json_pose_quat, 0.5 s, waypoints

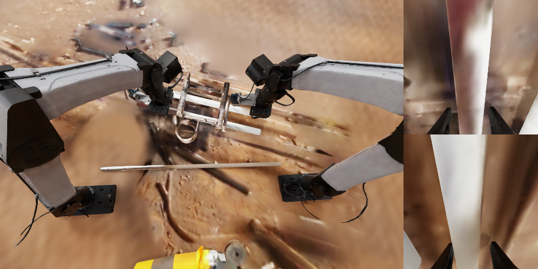R 296 -248 20, -2 -9 -100, 96 -29 1, 46. L 321 128 16, -2 1 -100, 96 -28 -2, 46. Camera 76 8 554, 24 -5 -97, -5 -100 3
{"right": {"position": [0.296, -0.248, 0.020], "rotation": [0.031, 0.803, 0.594, -0.033], "gripper": 0.046}, "left": {"position": [0.321, 0.128, 0.016], "rotation": [0.007, -0.801, -0.598, 0.006], "gripper": 0.046}}

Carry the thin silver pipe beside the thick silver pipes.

{"right": {"position": [0.273, -0.245, 0.064], "rotation": [0.032, 0.796, 0.602, -0.047]}, "left": {"position": [0.325, 0.145, 0.075], "rotation": [0.012, -0.801, -0.598, -0.002]}}
